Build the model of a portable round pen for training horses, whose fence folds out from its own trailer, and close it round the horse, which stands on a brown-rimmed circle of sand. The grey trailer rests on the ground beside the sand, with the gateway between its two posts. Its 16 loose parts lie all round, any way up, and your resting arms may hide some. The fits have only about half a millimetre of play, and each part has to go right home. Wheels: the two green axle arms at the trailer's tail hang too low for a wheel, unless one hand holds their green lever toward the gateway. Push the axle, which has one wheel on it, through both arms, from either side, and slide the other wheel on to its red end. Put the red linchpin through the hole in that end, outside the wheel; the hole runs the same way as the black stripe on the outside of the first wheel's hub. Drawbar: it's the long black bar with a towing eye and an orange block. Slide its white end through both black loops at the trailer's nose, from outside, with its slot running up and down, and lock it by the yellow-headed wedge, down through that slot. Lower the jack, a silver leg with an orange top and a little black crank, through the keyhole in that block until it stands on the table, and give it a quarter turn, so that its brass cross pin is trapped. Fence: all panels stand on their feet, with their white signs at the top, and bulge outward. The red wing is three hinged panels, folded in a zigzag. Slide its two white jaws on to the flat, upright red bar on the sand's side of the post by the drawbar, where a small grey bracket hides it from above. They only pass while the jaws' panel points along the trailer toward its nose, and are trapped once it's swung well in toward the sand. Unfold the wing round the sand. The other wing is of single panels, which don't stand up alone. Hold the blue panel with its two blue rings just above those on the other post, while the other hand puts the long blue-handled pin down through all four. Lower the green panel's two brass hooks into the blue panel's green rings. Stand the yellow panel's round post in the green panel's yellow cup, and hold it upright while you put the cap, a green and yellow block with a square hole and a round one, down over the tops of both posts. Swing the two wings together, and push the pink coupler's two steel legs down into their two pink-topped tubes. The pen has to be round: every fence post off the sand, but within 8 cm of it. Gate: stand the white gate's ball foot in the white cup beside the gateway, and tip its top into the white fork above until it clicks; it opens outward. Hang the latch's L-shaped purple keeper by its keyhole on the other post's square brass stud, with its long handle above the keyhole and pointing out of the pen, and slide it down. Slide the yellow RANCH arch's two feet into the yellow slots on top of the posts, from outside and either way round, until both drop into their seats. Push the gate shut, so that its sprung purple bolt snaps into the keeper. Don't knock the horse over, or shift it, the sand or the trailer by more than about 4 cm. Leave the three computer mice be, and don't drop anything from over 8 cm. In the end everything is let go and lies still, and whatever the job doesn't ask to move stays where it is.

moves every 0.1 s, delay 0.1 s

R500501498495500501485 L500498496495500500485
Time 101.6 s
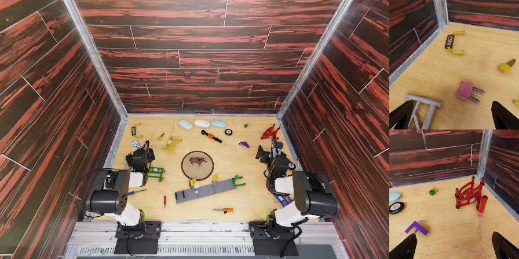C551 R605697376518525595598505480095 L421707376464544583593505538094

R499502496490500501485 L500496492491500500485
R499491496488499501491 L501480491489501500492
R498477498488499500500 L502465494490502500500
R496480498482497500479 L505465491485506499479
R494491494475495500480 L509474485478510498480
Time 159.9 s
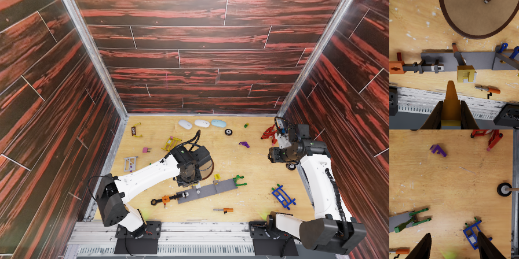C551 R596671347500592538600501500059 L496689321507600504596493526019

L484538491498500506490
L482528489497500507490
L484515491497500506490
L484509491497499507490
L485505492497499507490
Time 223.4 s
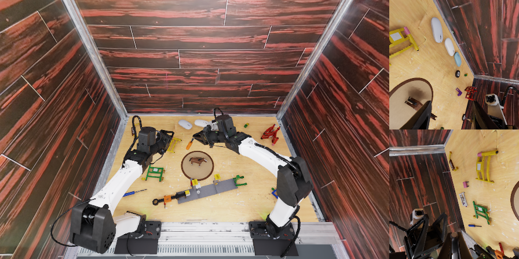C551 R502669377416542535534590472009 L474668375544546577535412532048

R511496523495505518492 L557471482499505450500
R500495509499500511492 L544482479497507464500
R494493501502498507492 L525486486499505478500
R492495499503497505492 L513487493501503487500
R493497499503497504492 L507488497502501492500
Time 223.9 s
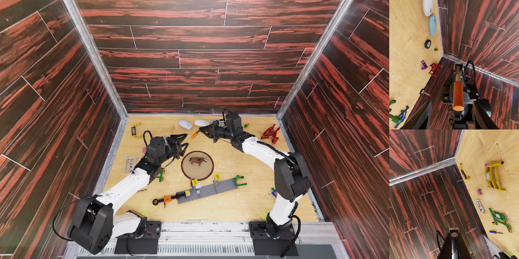C551 R508668386414532541515591461009 L492665369564524573491408538048

R494499499503498503492 L506491497502501495500
R495501499503498502492 L505494496502502497500
R496502499 L505495496502502498500
R498501500 L504497497
L503498498
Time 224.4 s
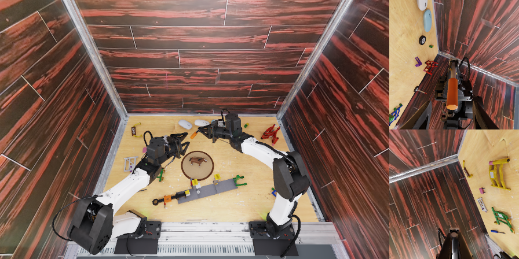C551 R507668386413528540513592464009 L493663369566519573487408537048

hold
hold
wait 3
L502501502
L504501505501500500500
L505502507501501499500
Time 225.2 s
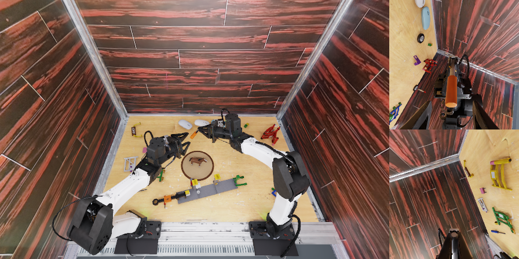C551 R506668386412527540513593464009 L494662368567518572487408536048

L506503510
L506505511
L506504512
L507501513
L508498513
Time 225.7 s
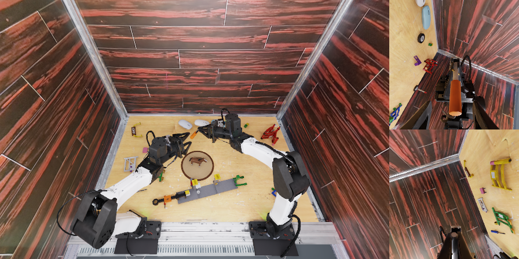C551 R506668386412527540513593465009 L495664370567518572487408536048

L507494512
L507492511
L507493512
L507495512
L507496513
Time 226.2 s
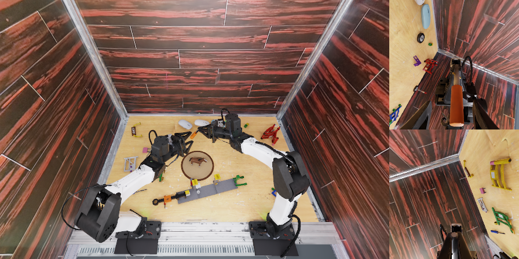C551 R506668386412527540513593465009 L497665372568518571487408536048

L507496513
L506495512
L503495510
L501495509
L501495508
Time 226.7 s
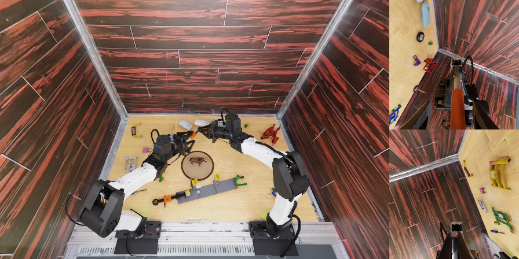C551 R507668386412528540513593464009 L499666373569518570487408536048

L501495508
L501495508
L501496507
L500498504
L499500502
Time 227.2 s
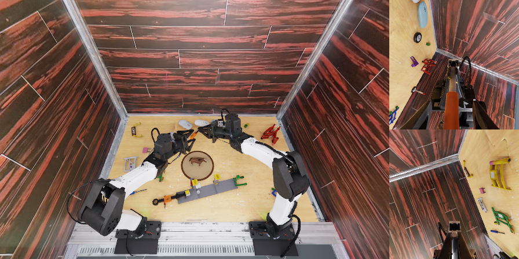C551 R507668386412528540513593464009 L500664375568517571486407535048

hold
hold
L500501501499500500469
L500501501499500500469
L500500500499500500473
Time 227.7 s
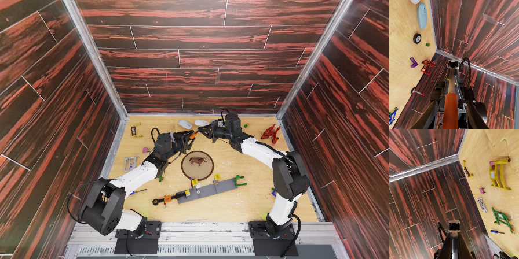C551 R507668386413528540513593464009 L500664375568517571486407535026

L499500500499500500488
L499499500500500500491
L499499500500500500492
L499499500500500500492
hold
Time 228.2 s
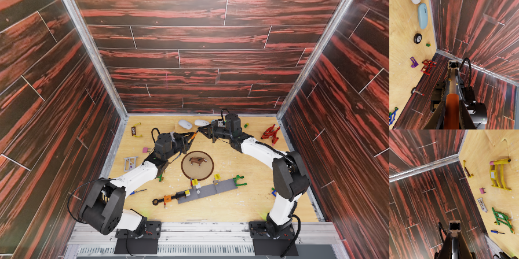C551 R507668386413528540513593464009 L500665375568517571486408536015

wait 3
R500500499500500500520
R500501499500499500520
R507500496500499498516
R514498493501499497500
R529500491504501492532 L500505498498500502490
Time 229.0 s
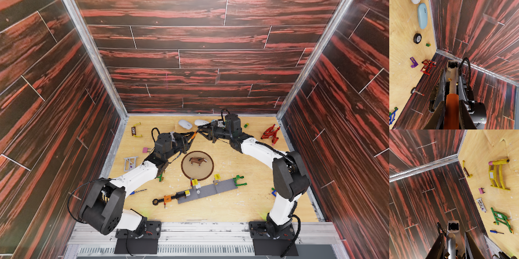C551 R507669386413529539514592464027 L500664375568517571486408536015

R544497492507503488532 L499510498497500503490
R561497498512506479517 L494524493490500510490
R570499503516507471500 L489537488483500516490
R576504500516506464500 L482546475475502523490
R580510495515505459500 L476549463470504527490
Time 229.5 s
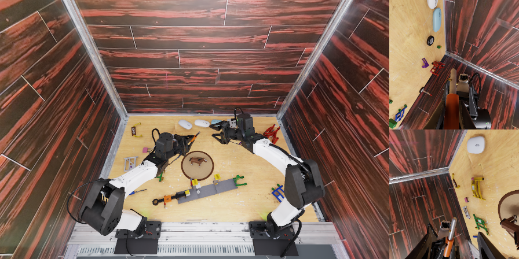C551 R526670385423542548531591472059 L499671374567531568494412546015

R581511486511502457500 L468546450467506529490
R581509480509500456500 L462544440465507530490
R579506471506496456500 L459541431465508529490
R577504466503494457500 L457538425465509527490
R573502458499490458500 L456538421466509525490
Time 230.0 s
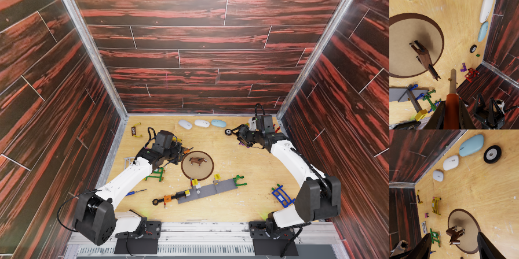C551 R557674380452567556571567480059 L490680358555569547522434572015

R571499453497488459500 L456536419466509524490
R566497445493486460500 L457532416466510522490
R563496440491485462500 L457526416466510520490
R556494437489484466500 L458519419468510518490
R551493437487484469500 L460513422470509516490
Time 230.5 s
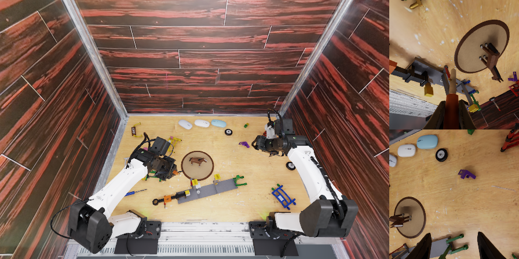C551 R583675362482586548596527489059 L476690333538592513542471586015

R539490449490488477500 L468513435475508513490
R529487462493492483500 L473515447480506510490
R517489477496495490500 L480519461484503508490
R509491487498497494500 L484522470487501506490
R504493493499499497500 L488517478490501505490
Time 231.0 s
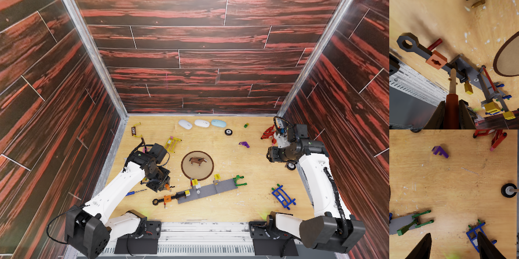C551 R595673348498592538600503499059 L469693318528596493550492586015

R503493496 L490512482492501504490
R503492497 L492508485494501503490
R502492497 L492508486494501503490
R502493498 L492508486494500503490
R501495498 L492508486493500503490
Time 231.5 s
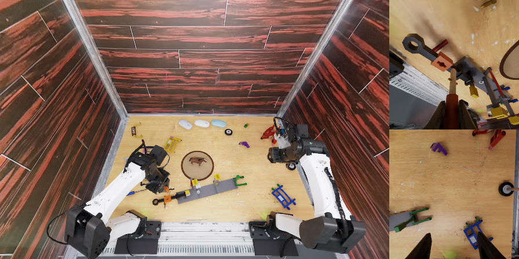C551 R596672346499593537600501500059 L468695316527596491550494586015

R501497499 L493506487494500503490
L495503490495500502490
L497502493497501502490
L498501496
L499501498
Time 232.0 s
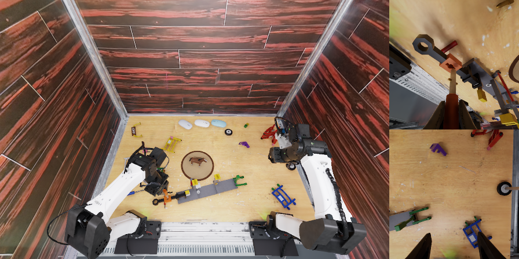C551 R596671346499593538600501500059 L466696313525596486551499586015

hold
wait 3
L500500498
L500500497
L500501498
L501501499
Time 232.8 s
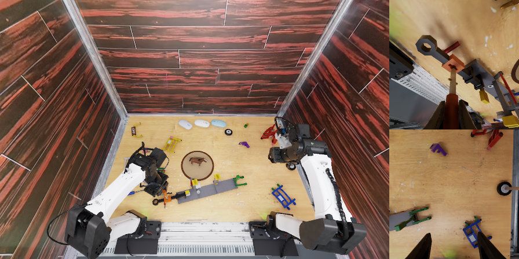C551 R596671346499593538600501500059 L466697313524596485551501586015

L501502500
L501502500
L502502501
L502502502
L503501503
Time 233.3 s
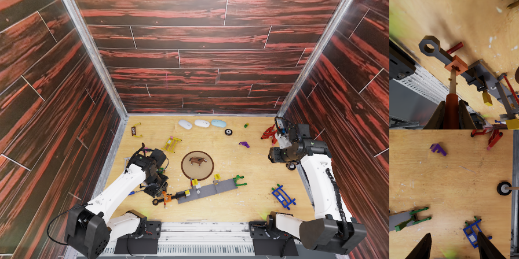C551 R596671346499593538600501500059 L465698312523596484551502586015

L503500503
L503499504
L503499504
L503499504
L503499504
L502500503
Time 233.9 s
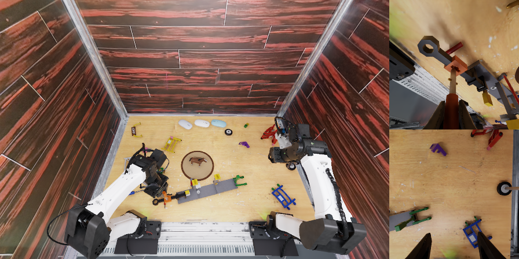C551 R596671346499593538600501500059 L465698312524596485551501586015

L501500502
hold
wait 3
L499501500499499501490
L499502500
L499503500
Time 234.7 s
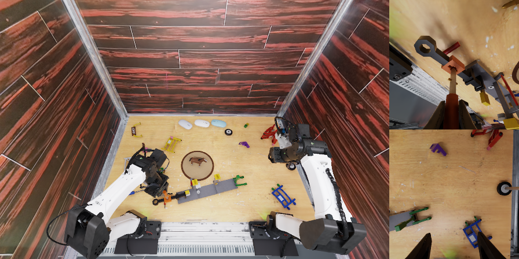C551 R596671346499593538600501500059 L466698313524596486550500586015

L499503500
L499504500
L499504500
L499505500
L500506500
